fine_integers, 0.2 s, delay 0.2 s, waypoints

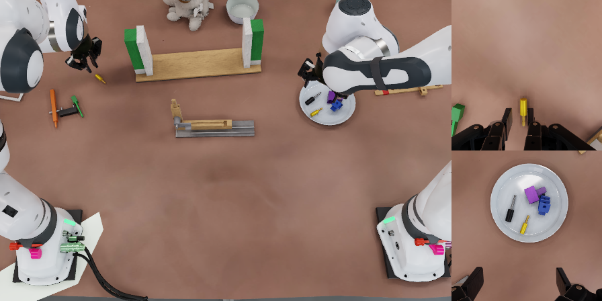R 360 -273 179, 1 0 -100, -54 -84 0, 89. L 547 456 66, 1 1 -100, 74 -67 0, 23. Camera -298 -1 1232, 41 1 -91, -1 -100 -1
35958,-27296,17947,-30113,8903,-160,8920,54714,45649,6579,-28723,-12667,-189,2322

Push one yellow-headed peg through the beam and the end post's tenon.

35832,-27397,17859,-30080,8891,-189,8920,54710,45149,5079,-28569,-12792,-303,2395
